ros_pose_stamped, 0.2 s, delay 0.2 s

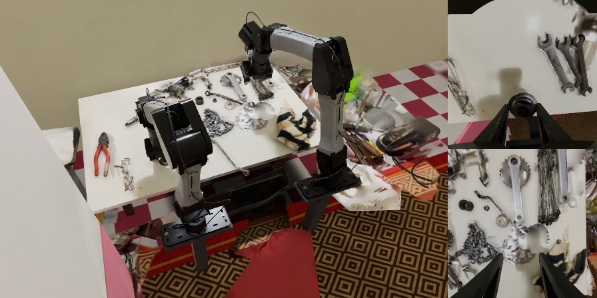R 426 -135 148, 35 -3 -93, -9 -100 0, 56. L 246 258 55, 11 -2 -99, -9 -100 2, 45. Camera -441 303 856, 62 -23 -75, -35 -94 0
right_pose: {position: {x: 0.4263, y: -0.1351, z: 0.1481}, orientation: {x: 0.983, y: -0.044, z: 0.181, w: 0.007}}
right_gripper: {position: 0.0561}
left_pose: {position: {x: 0.2462, y: 0.2583, z: 0.0551}, orientation: {x: 0.998, y: -0.043, z: 0.053, w: 0.010}}
left_gripper: {position: 0.0449}

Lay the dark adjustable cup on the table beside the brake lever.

right_pose: {position: {x: 0.4263, y: -0.1351, z: 0.1482}, orientation: {x: 0.982, y: -0.044, z: 0.181, w: 0.007}}
right_gripper: {position: 0.0559}
left_pose: {position: {x: 0.3194, y: 0.2375, z: 0.1048}, orientation: {x: 0.994, y: -0.047, z: 0.097, w: 0.004}}
left_gripper: {position: 0.0000}
